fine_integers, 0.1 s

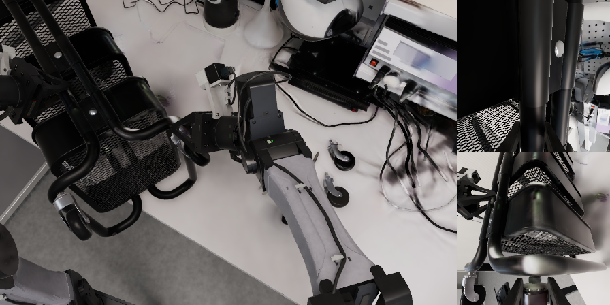R 352 144 365, 8 88 -48, 61 -42 -67, 27. L 350 399 371, 65 -28 -71, 58 -42 70, 23. Camera 70 -39 969, 39 13 -91, 32 -95 0
35223,14438,36542,-20081,-6299,-4843,2711,35027,39864,37087,21436,11812,6250,2340

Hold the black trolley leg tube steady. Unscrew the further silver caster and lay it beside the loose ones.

35089,14069,36690,-21654,-7964,-6863,0,34958,39654,37287,21372,11828,6279,0
